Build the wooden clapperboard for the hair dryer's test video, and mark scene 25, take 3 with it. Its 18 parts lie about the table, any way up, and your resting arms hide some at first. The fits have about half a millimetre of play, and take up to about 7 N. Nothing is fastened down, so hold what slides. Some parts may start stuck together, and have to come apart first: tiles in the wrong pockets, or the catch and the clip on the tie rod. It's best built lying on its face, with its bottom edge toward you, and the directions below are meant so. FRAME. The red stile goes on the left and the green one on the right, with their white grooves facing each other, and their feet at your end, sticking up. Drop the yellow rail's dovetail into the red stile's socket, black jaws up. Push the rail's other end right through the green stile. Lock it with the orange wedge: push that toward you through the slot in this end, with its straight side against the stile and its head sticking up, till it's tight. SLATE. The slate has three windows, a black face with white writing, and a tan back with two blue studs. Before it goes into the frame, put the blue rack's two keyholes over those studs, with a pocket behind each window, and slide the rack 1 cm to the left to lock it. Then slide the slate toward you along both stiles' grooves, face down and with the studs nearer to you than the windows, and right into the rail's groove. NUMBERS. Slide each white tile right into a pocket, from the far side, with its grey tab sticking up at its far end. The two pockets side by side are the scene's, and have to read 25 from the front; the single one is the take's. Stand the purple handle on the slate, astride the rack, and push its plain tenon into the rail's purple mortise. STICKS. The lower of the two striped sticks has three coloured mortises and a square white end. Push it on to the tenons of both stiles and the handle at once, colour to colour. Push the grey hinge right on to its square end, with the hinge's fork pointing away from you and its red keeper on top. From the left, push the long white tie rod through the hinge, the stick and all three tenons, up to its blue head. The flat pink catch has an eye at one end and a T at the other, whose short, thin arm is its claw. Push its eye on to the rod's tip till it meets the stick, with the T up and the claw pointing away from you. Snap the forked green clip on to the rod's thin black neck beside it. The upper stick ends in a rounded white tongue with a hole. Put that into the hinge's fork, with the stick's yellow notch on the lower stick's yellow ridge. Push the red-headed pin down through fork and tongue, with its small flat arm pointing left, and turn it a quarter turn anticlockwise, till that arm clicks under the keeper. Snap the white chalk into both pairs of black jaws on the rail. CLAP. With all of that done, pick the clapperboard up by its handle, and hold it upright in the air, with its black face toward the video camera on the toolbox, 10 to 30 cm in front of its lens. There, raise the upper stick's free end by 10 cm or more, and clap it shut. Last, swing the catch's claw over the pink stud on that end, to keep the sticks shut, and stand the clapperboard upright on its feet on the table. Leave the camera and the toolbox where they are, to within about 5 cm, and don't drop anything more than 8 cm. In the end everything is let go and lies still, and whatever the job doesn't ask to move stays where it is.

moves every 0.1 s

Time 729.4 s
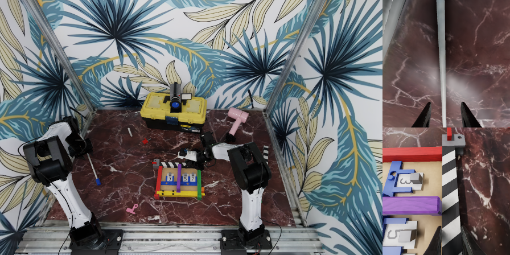C552 R498721357429570501502501600022 L371719366502600498583499555036

L499500499
hold
L501499502
L500499502
L500498501
L500499501
L500499501
L501499501
L500499502
L500499501
L500504501
L500508501
L500510500
L501513498
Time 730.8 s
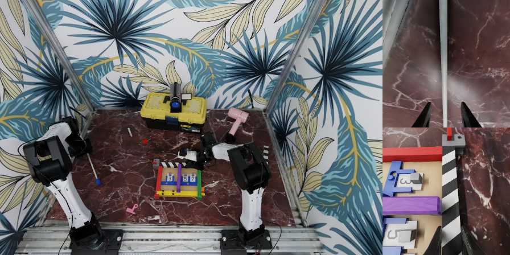C552 R498721357429570501502501600022 L371720367502600499583499556036

L501515497
L501515497
L501515497
L501513497
L501511497
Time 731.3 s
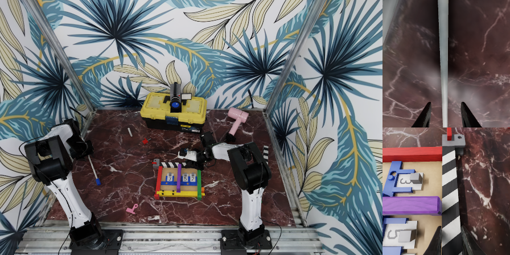C552 R498721357429570501502501600022 L371724367502600499583499556036

L501508497
L501507497
L501506496
L502506496
L502505496
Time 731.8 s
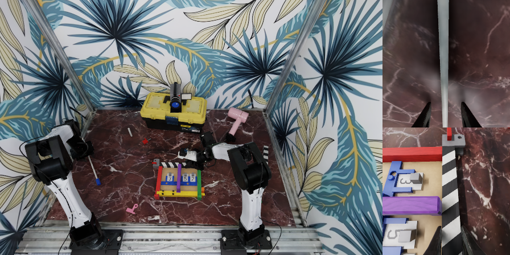C552 R498721357429570501502500600022 L371725367502600498583499556036

L501503498
L500502498500500500464
L500501499500500501464
L501501499500500500485
L501501499499500500495
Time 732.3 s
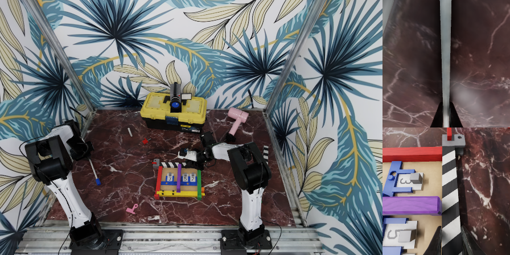C552 R498721357429570501502500600022 L371725366501600498583500556007

L501501499500500500495
L501501499500500500495
L501501499
L501501499
L501501499
L501501499
L501501499
L501501499
L501501499
L501501499
L501501499
L501501499
L501501499
L501501499
L501501499
L503487499499502500495
L504473498499504500495
L510471499500511500495
L516471499500519500495
L519473500502525501495
L522475502504528501495
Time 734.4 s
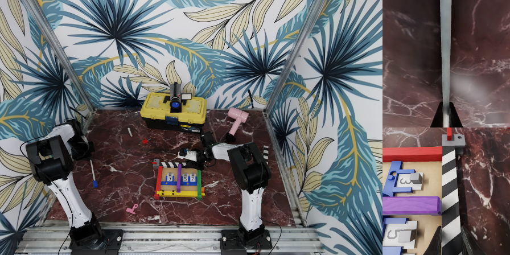C552 R498721357429570501502500600022 L374723364503600495590500543007

L522477501504529501495
L519479502504529501495
L518480504505529502495
L518480504505530502495
L517480504506530502495
